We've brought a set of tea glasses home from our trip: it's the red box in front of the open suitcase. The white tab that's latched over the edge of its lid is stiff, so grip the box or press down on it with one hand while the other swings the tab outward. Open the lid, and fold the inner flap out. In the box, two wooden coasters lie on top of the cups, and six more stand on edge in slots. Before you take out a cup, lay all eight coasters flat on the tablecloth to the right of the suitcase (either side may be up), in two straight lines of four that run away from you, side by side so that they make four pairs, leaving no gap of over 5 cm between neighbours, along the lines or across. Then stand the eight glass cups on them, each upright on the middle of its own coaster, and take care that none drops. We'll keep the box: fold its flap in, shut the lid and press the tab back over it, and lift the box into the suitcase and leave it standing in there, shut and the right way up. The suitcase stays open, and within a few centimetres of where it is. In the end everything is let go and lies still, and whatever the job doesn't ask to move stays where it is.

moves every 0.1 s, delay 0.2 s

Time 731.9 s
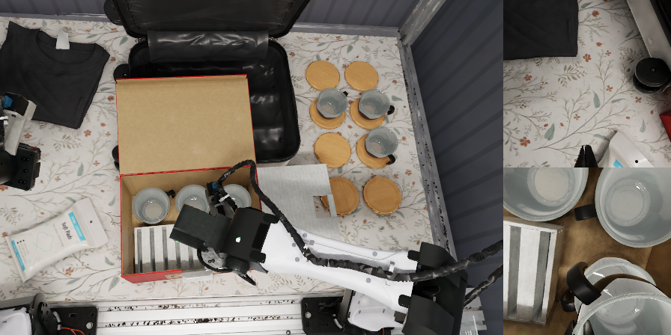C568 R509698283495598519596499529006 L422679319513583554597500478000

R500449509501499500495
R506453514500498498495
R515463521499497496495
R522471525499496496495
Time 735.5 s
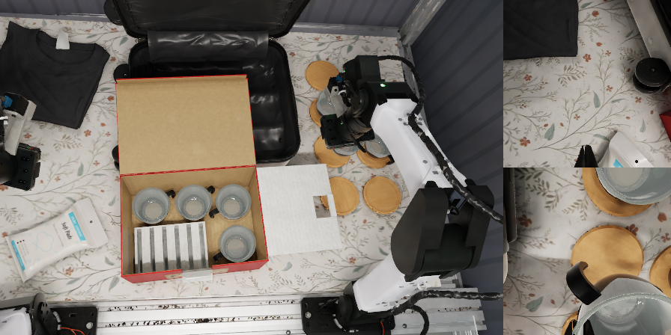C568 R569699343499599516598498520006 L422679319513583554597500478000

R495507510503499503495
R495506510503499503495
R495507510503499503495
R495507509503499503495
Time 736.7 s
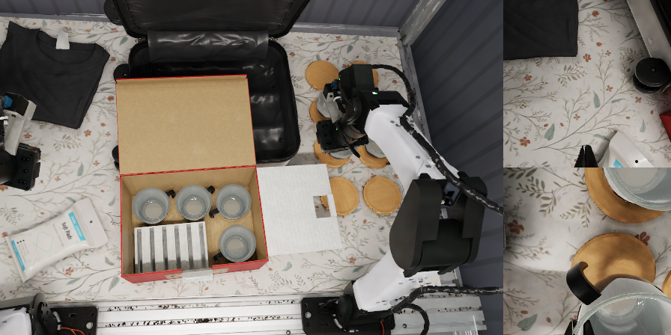C568 R568706344498599517598499521006 L422679319513583554597500478000

R499495505
R499497503
hold
hold
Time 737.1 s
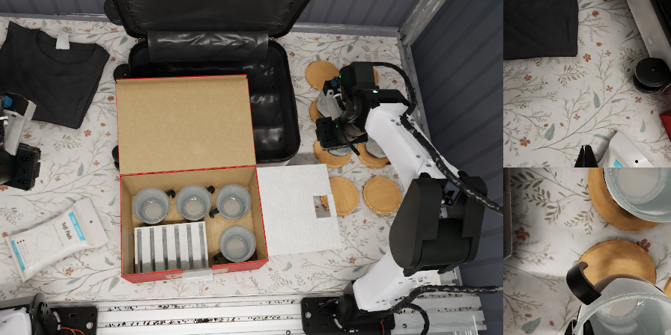C568 R568705345496598519598500521006 L422679319513583554597500478000

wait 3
R501505501
R502509502
R502512503
R503512504
R503510502
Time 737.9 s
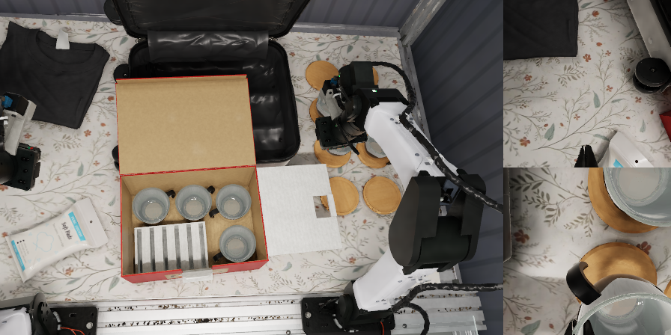C568 R568706346496598518598500521006 L422679319513583554597500478000

R502511500
R501512499
R501515497
R501514496
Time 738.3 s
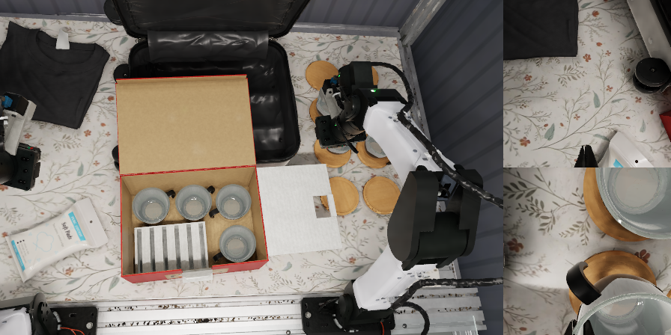C568 R568708348496598520598500520006 L422679319513583554597500478000

R501511495
R501508496
R501507495
R501507495
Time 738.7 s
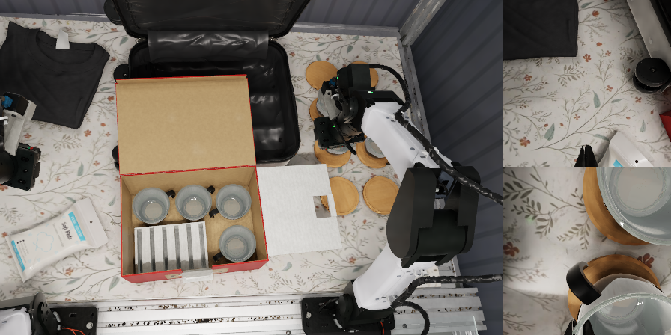C568 R568710348496598520598500520006 L422679319513583554597500478000

R501507494
R501505495
R501502497
hold
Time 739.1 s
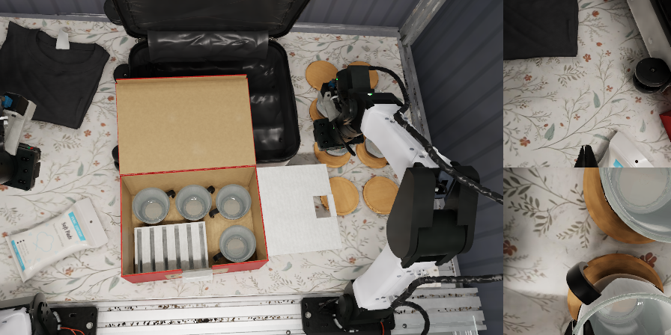C568 R568711347496598519598500520006 L422679319513583554597500478000

hold
R501500500500500500522
R501500499500500500522
R500500499500500500517
hold
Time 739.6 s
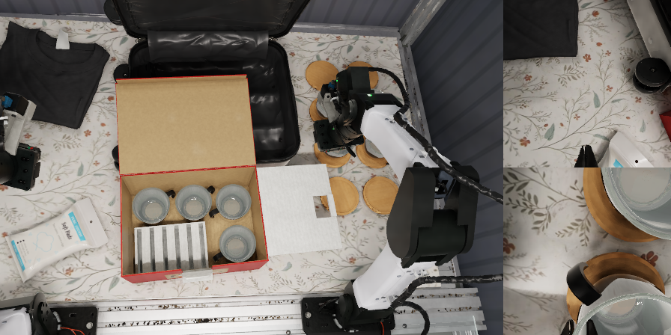C568 R568711347496598519598500521018 L422679319513583554597500478000

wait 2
R500485500
R500470500
R498457500
R496448500
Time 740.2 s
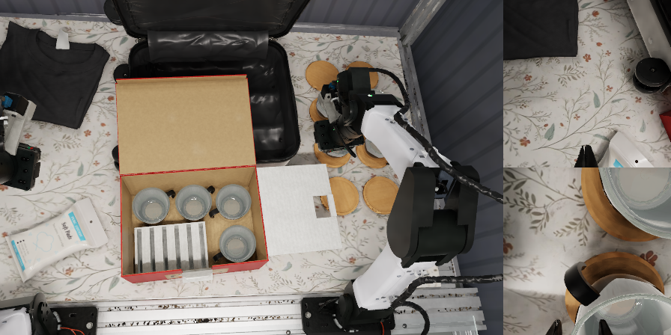C568 R568711346496598518598500521027 L422679319513583554597500478000

R489450492504496501500
R482456484505493502500
R473462478505489503500
R468466477505487504500
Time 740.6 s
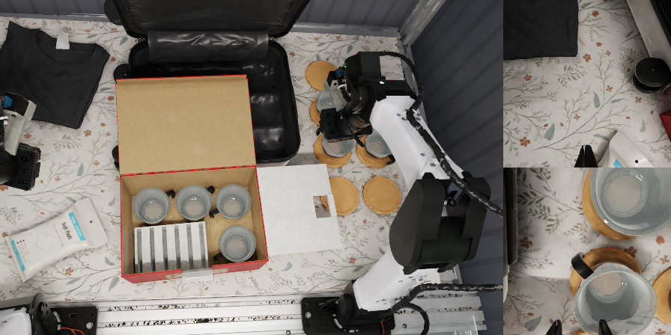C568 R568699347496598521598499521027 L422679319513583554597500478000

R466472476505487504500
R467475476505487504500
R465477476505488504500
R464478477505489505500
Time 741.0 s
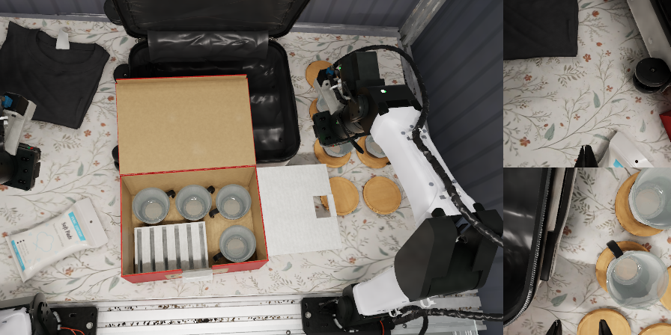C568 R559688341491596527594500533027 L422679319513583554597500478000

R463482477505489505500
R462485476505490504500
R462488477505492504500
R461489479506493505500
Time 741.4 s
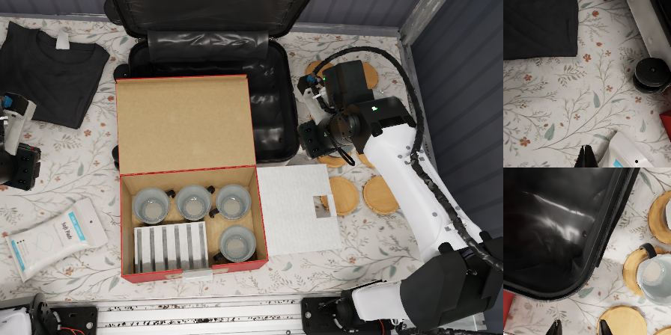C568 R548683334484594530589501545027 L422679319513583554597500478000

R462491481506495505500
R462492482507495505500
R462493483507496505500
R463494485507497505500
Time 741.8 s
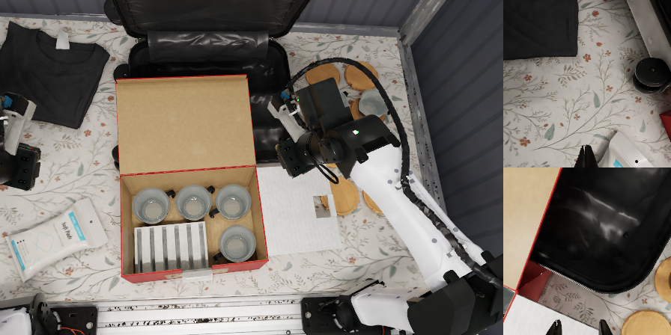C568 R536681325477593530583502555027 L422679319513583554597500478000

R463495486507498504500
R462496486507498504500
R462496486507499505500
R463496487508499505500
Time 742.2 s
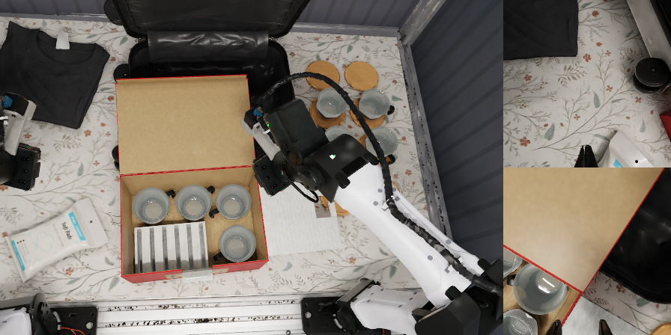C568 R524682317473591531578502562027 L422679319513583554597500478000

R463496487508499506500
R462495487508499506500
R461495488508499506500
R460496488507499506500
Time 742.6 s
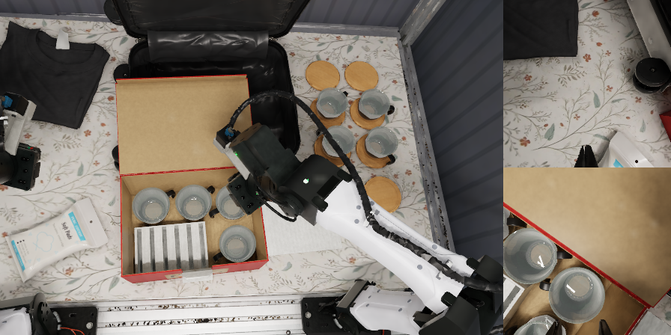C568 R513684310469589532574501567027 L422679319513583554597500478000

R462499489507500505500
R467501492506501504500
R472500495505501504500
R480498500504502504500
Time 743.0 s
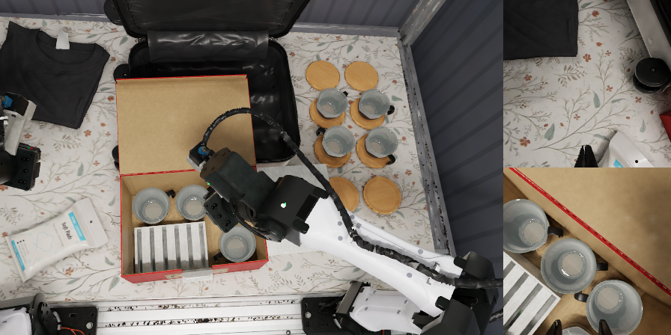C568 R502684303464587534570501572027 L422679319513583554597500478000

R482497501504502504500
R482496500504502504500
R482496499504501504500
R483496500504501503500
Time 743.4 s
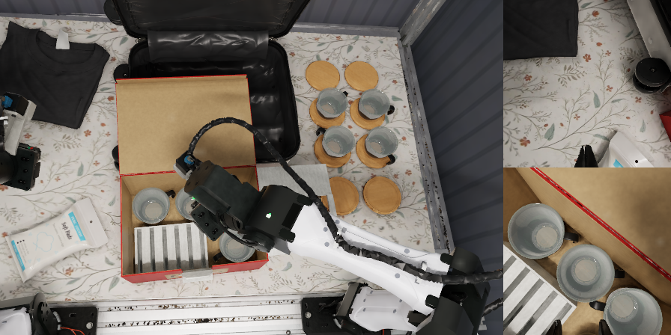C568 R497685300463586535569500573027 L422679319513583554597500478000

R484495501504501503500
R484494501504501504500
R483493501504501504500
R483492501504501505500
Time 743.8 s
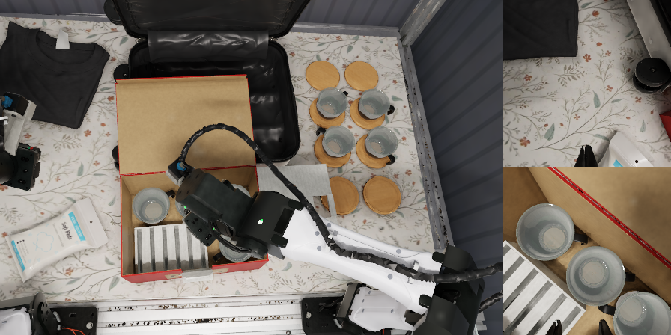C568 R495687299463586535568499574027 L422679319513583554597500478000

R485492503504502504500
R487491504504502504500
R489490505503502504500
R489490506503502504500
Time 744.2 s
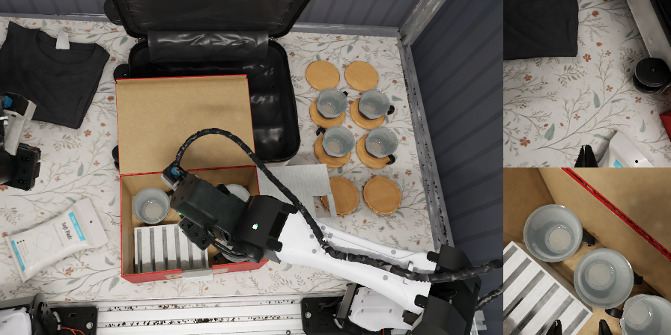C568 R493687297462585536567499574027 L422679319513583554597500478000

R489490506503502504500
R489490506503502504500
R491490504503502504500
R494493503502501503500
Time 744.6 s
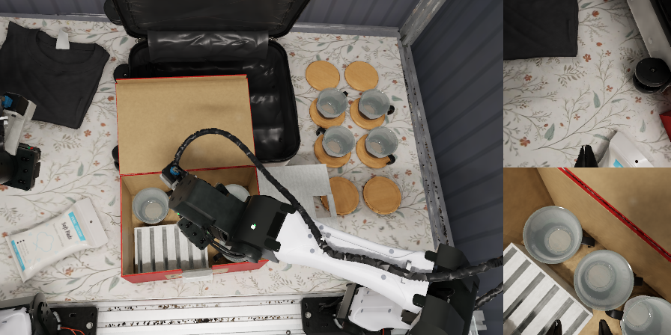C568 R492687298462585536568499574027 L422679319513583554597500478000

R497496501
R499498501
hold
hold
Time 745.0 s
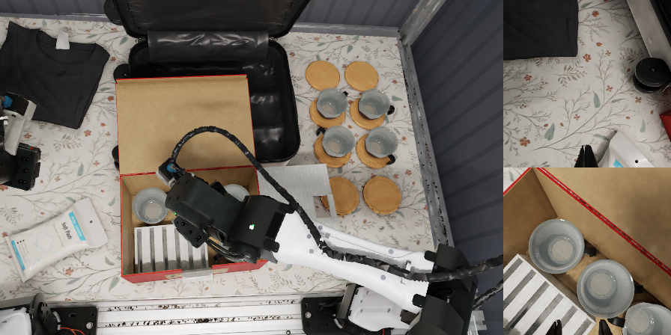C568 R490685299460583538568499573027 L422679319513583554597500478000

hold
R493510507500497500500
R485519514500495500500
R485531514500495500500
R488537510500495500500
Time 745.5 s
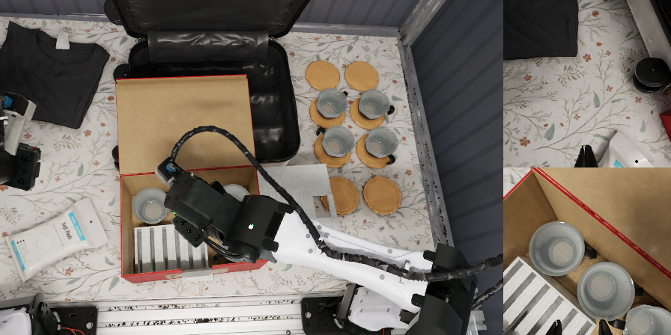C568 R489686299459583539568499573027 L422679319513583554597500478000

R494526505500496502500
R498527501499496501500
R500526500499497501500
R501529499
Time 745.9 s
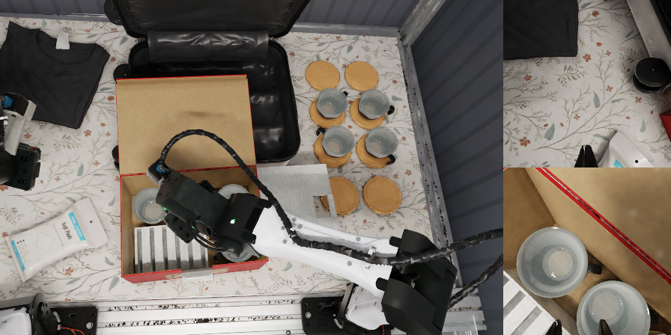C568 R485695302459583538566498575027 L422679319513583554597500478000

R503526499
R503523499
R502519499
R504519498
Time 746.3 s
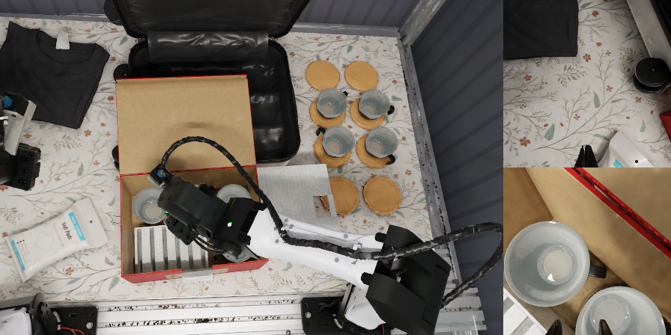C568 R484701302458582538565499576027 L422679319513583554597500478000

R505519498498498499500
R505519498498498498500
R505519498498498498500
R506520498498498498500
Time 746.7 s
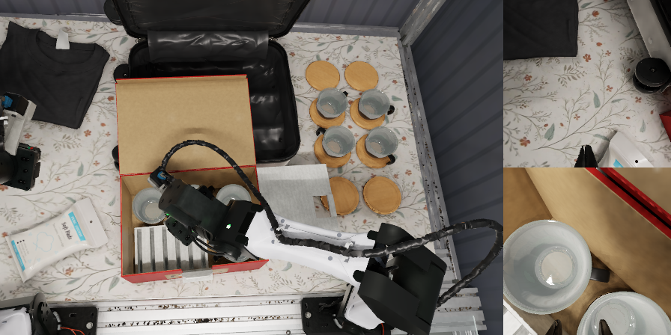C568 R484704303457582539565499576027 L422679319513583554597500478000

R507517497498499498500
R507514497497499498500
R506511497498499499500
R506510497498499498500
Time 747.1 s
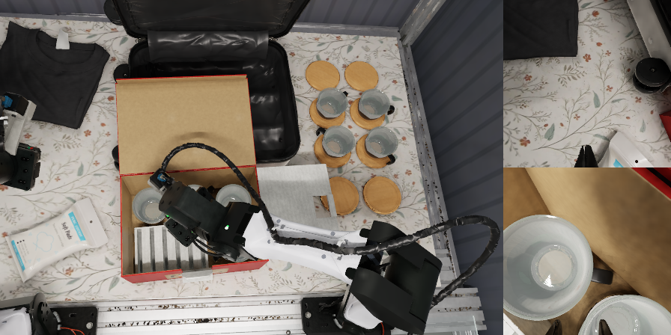C568 R484706303457582538565499576027 L422679319513583554597500478000

R507510497497499498500
R507511497497499498500
R507510497497499498500
R505508497498499498500
